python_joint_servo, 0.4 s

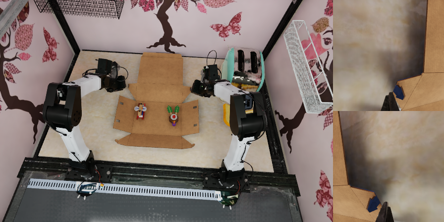R joints 12 109 70 -16 -14 24, 447 -167 62, 49 35 -80, -2 -91 -41, 0. L joints -4 107 67 -17 17 -18, 447 213 65, 50 -35 -79, 1 -91 41, 0. Camera -184 -35 915, 50 1 -87, 6 -100 2
right.servo_j([0.210, 1.900, 1.215, -0.285, -0.238, 0.422])
right.gripper.move(0.000)
left.servo_j([-0.077, 1.867, 1.176, -0.295, 0.301, -0.312])
left.gripper.move(0.000)

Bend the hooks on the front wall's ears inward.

right.servo_j([0.185, 1.870, 1.207, -0.292, -0.258, 0.384])
left.servo_j([-0.046, 1.854, 1.193, -0.333, 0.325, -0.276])
